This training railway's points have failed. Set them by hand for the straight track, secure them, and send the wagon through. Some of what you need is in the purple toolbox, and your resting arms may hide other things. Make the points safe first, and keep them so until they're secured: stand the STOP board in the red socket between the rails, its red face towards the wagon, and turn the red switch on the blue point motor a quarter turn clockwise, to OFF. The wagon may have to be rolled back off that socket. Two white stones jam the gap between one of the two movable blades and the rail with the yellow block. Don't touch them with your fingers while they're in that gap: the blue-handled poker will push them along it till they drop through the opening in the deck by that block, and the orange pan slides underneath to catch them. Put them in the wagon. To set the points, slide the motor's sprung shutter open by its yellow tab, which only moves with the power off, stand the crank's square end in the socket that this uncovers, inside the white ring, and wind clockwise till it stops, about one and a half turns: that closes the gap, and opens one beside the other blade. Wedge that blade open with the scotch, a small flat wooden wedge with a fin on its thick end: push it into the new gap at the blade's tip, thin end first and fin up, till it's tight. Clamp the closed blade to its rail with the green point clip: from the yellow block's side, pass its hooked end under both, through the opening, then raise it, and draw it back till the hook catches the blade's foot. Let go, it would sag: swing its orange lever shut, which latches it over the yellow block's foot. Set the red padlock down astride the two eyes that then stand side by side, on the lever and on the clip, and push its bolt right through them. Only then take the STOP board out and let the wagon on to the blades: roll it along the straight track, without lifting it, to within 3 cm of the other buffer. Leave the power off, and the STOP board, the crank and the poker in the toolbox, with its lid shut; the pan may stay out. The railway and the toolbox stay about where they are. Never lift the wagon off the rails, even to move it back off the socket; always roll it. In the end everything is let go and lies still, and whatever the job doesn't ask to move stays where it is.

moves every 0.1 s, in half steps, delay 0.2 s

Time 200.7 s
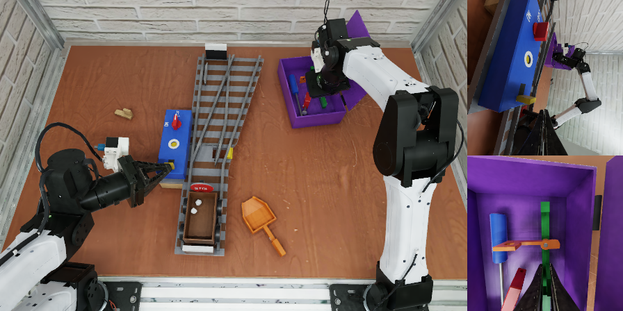C564 R570675386506594534598489514010 L472649316581530550524405519000

R502494501
R500494500
R500494500
R499494502
R499494502
R499494502
R499494502
R499494502
R499494502
R496446499507500501491
R491398498514500501491
R483362489519498502491
R475348483523496503491
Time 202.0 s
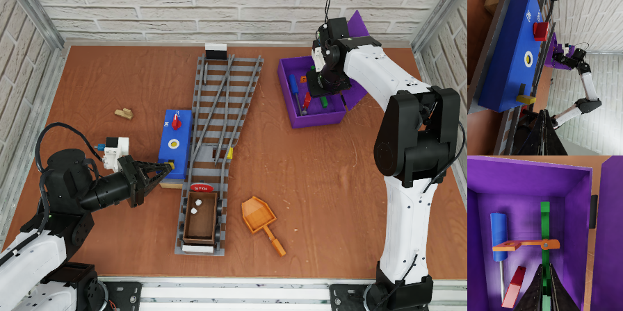C564 R570675386506594533598489514010 L472649316581530550524405519000

R468390470514482501491
R461440456503466500491
R456492440490452497491
R455522428482444496491
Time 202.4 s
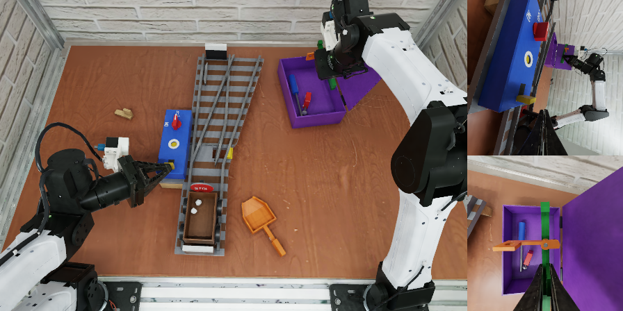C564 R568649384503589546598488516010 L472649316581530550524405519000

R448524423484440498491
R443512424488438499491
R440502427492436501491
R439498429493436502491
